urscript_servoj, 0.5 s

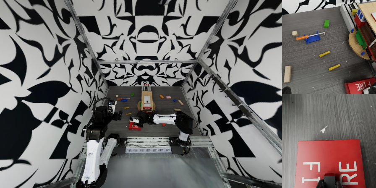R joints 66 106 63 -10 -13 -16, 156 129 74, 4 63 -77, 100 -6 0, 12. L joints -2 36 64 -63 8 7, 187 270 312, 79 -20 -58, -25 -97 0, 91. Camera -116 79 904, 62 -1 -78, -1 -100 1
servoj([1.1536, 1.8492, 1.1065, -0.1737, -0.2292, -0.2828]) # right
rq_move(223) # right
servoj([-0.0435, 0.6202, 1.1174, -1.1042, 0.1479, 0.1217]) # left
rq_move(0) # left

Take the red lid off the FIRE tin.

servoj([1.1547, 1.8280, 1.1278, -0.2042, -0.2286, -0.2819]) # right
rq_move(255) # right
